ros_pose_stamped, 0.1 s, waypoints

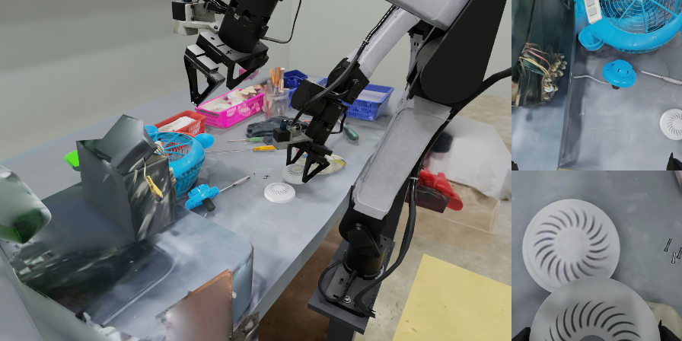R 232 40 44, 27 38 -89, 81 -58 0, 75. L 272 308 326, 49 1 -87, 2 -100 0, 92. Camera -57 726 494, 44 -73 -52, -86 -52 0
right_pose: {position: {x: 0.2316, y: 0.0401, z: 0.0443}, orientation: {x: -0.864, y: -0.443, z: -0.213, w: 0.109}}
right_gripper: {position: 0.0753}
left_pose: {position: {x: 0.2721, y: 0.3077, z: 0.3261}, orientation: {x: -0.967, y: -0.007, z: -0.254, w: 0.004}}
left_gripper: {position: 0.0918}

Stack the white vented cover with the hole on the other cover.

right_pose: {position: {x: 0.2359, y: 0.0500, z: 0.0604}, orientation: {x: -0.855, y: -0.442, z: -0.240, w: 0.129}}
right_gripper: {position: 0.0627}
left_pose: {position: {x: 0.2721, y: 0.3077, z: 0.3262}, orientation: {x: -0.967, y: -0.007, z: -0.255, w: 0.004}}
